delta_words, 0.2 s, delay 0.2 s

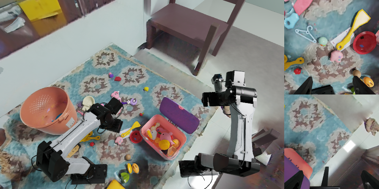R 349 669 397, -1 89 45, 100 -1 3, 95. L -170 828 313, 5 99 9, 96 -3 -26, 67. Camera 979, -1 84 54, 100 1 0

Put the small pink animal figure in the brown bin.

R right 0 L right 18 down 62 near 29 tipnear 6 cw 7 tipleft 4 close 1
